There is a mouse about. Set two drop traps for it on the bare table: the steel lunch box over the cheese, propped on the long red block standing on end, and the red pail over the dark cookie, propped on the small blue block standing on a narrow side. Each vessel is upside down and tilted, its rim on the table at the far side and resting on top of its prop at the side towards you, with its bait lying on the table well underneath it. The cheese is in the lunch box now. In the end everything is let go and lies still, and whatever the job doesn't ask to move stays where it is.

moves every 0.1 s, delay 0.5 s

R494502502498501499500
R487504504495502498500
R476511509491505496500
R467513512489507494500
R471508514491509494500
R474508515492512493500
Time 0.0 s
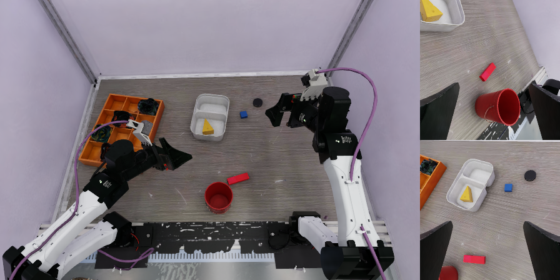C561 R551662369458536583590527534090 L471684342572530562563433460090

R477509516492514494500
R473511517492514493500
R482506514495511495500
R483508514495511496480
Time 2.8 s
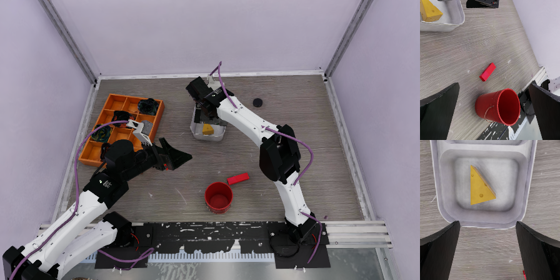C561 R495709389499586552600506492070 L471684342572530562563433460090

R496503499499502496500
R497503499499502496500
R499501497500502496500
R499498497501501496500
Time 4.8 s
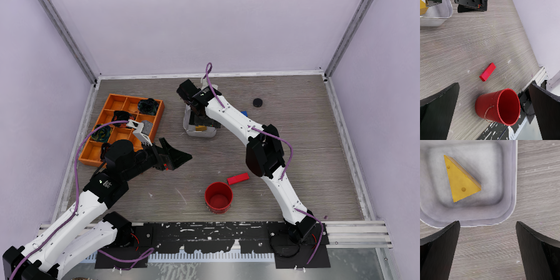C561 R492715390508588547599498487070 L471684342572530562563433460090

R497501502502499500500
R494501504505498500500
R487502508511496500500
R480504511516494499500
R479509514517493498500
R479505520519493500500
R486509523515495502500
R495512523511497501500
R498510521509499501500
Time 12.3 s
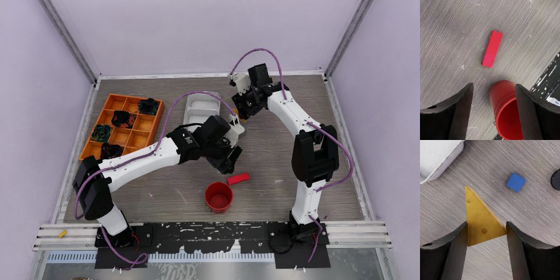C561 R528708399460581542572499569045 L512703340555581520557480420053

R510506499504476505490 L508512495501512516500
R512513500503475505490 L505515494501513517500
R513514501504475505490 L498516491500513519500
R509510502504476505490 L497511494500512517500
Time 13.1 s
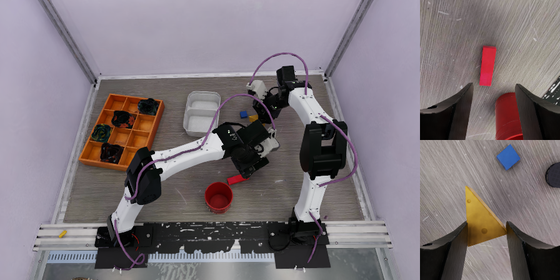C561 R545717397446581524540500592045 L527715339533594510539496408053

R498499509506488507490 L493500494500504507500
R495497508506491507490 L493501493500503506500
R493494508505493507490 L495499494499503504500
R492494508504495507490 L495499495499502503500
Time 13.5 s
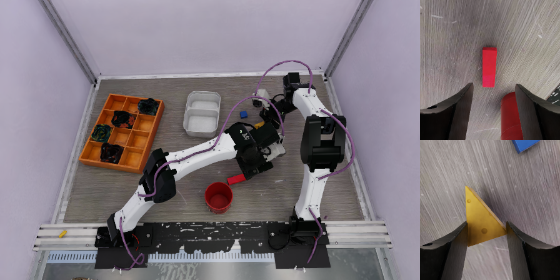C561 R550725396443581514526501596045 L528718339525596508533500406053

R492497507504496507490 L496499495499502503500
R493497507503496506490 L497499496
R493499507503497506490 L498500497
R493501507503497505490 L499501498
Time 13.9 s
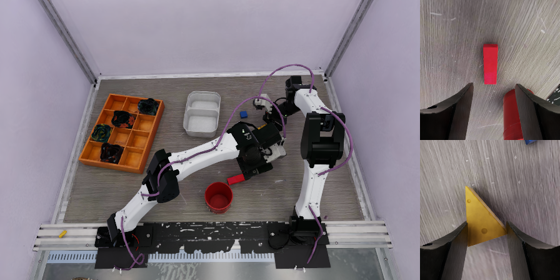C561 R552730396442581510517500599045 L527718339522597508530501405053

R494501507502498505490
R494501506502498504490
R495500506502498504490
R495500505502498504490
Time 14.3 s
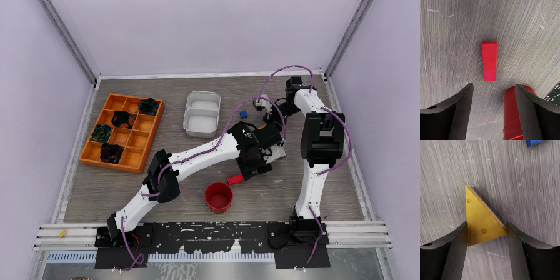C561 R552731396441580509514499599045 L527718338520598507529501404053

R495500505502498504490
R495500505502498504490
R496500505502499503490
R497499504
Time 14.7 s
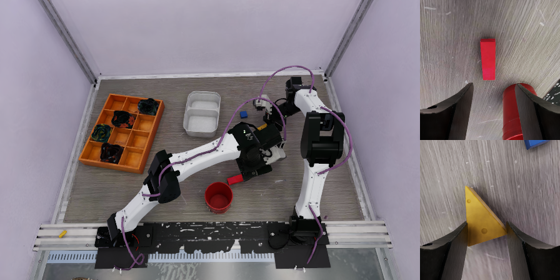C561 R552731397440579509514499599045 L526718337518598506528501404053

R497499504
R497499504
R498499503
R499499502
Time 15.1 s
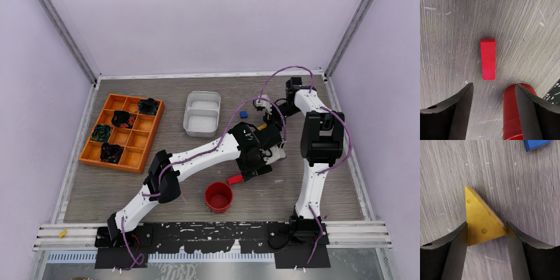C561 R551731397438578509513499599045 L526718337519598506528501404053

R500499502
hold
hold
hold
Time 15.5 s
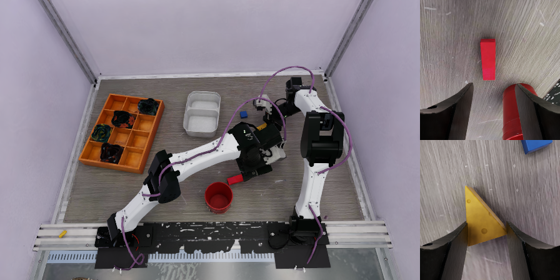C561 R551731397437577510513498599045 L526718337519598506528501404053

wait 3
R501499501500500500525
R501499501500500500525
R501499500500500500524
R500496499
R500492499
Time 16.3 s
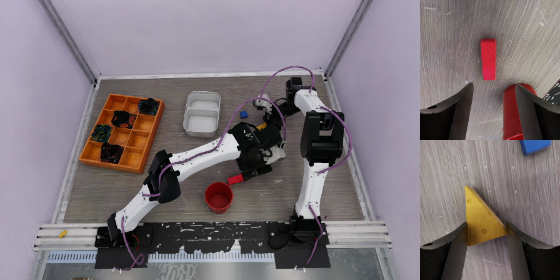C561 R551731398437577510513498599045 L526718337519598507528501404053

R500492499
R500492499
R500492499
R500493499
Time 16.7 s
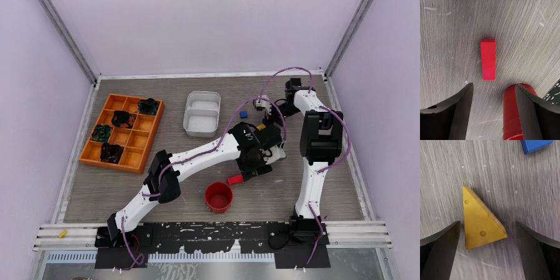C561 R551733398437577509513498599068 L526718337519598507528501404053

R502487499500500499500
R505481500499500498500
R509468500499500497500
R513459498497500496500
R513451493496501496500
R512444490495501496500
R508452487494501497500
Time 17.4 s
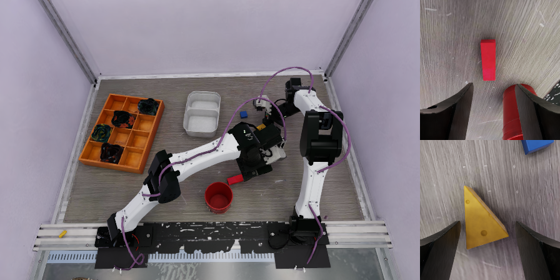C561 R551732398437577509512499599068 L526718338519598507528501404053

R505459485494500498500
R503479484493500499500
R503494485493500499500
R503503488494501499500
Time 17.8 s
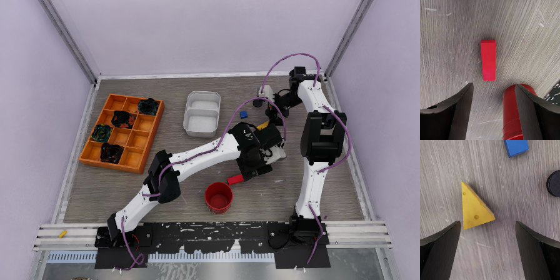C561 R553717401439579510512496599068 L526718338519598507528501404053

R503505493496501499500
R503505496497501499500
R503505496497501499500
R503505497
